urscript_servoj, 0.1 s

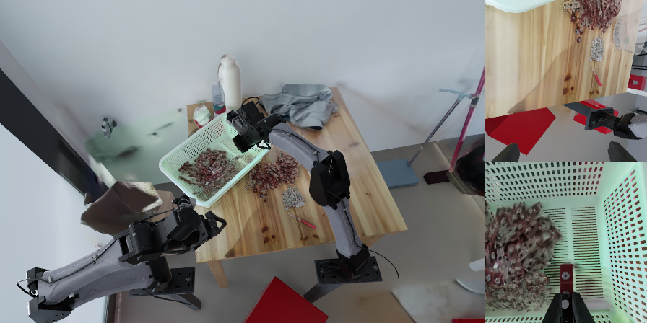R joints 35 128 120 -48 -4 -4, 457 27 133, 39 37 -84, 65 -76 -4, 11. L joints -68 37 44 -53 -6 -84, 104 121 183, 37 -59 -72, 19 -71 67, 79. Camera -182 35 976, 55 -1 -84, -5 -100 -2
servoj([0.6118, 2.2387, 2.0884, -0.8420, -0.0721, -0.0718]) # right
rq_move(224) # right
servoj([-1.1781, 0.6453, 0.7637, -0.9191, -0.1001, -1.4717]) # left
rq_move(37) # left

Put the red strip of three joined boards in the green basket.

servoj([0.6380, 2.3329, 2.1643, -0.7695, 0.0591, 0.0693]) # right
rq_move(237) # right
servoj([-1.1655, 0.6335, 0.7924, -0.8449, -0.0777, -1.4674]) # left
rq_move(34) # left
